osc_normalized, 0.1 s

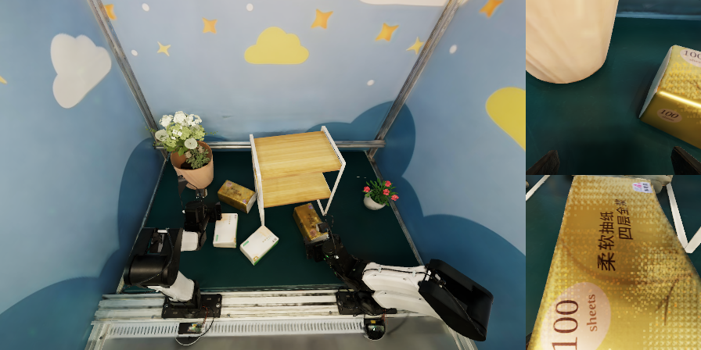R 227 -165 31, 80 23 -55, 28 -96 0, 91. L 379 295 52, 88 -2 -48, 0 -100 4, 92. Camera -118 75 875, 63 -3 -78, -2 -100 2

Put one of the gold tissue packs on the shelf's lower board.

[0.006, 0.006, 0.013, 0.003, -0.004, 0.001, -0.99, 0.000, 0.000, 0.000, 0.000, 0.000, 0.000, -1.00]
